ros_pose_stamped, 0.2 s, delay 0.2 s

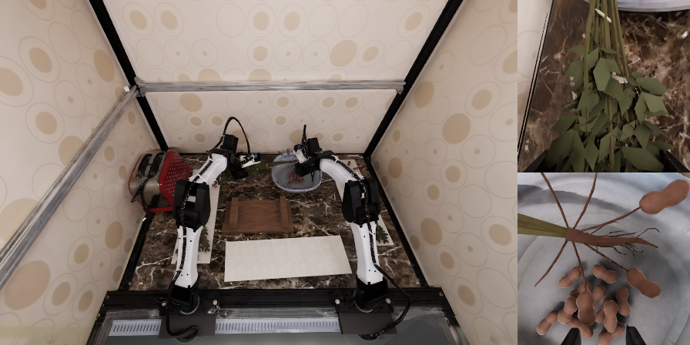R 564 -150 81, 48 19 -86, 41 -91 3, 34. L 543 127 118, 43 -37 -82, -90 -23 -37, 77. Camera -127 67 896, 64 -1 -77, -1 -100 0
right_pose: {position: {x: 0.5636, y: -0.1498, z: 0.0806}, orientation: {x: -0.940, y: -0.209, z: -0.266, w: 0.041}}
right_gripper: {position: 0.0337}
left_pose: {position: {x: 0.5431, y: 0.1273, z: 0.1181}, orientation: {x: 0.724, y: -0.622, z: 0.298, w: 0.001}}
left_gripper: {position: 0.0768}

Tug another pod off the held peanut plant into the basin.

right_pose: {position: {x: 0.5678, y: -0.1385, z: 0.0792}, orientation: {x: -0.934, y: -0.219, z: -0.277, w: 0.052}}
right_gripper: {position: 0.0346}
left_gripper: {position: 0.0374}
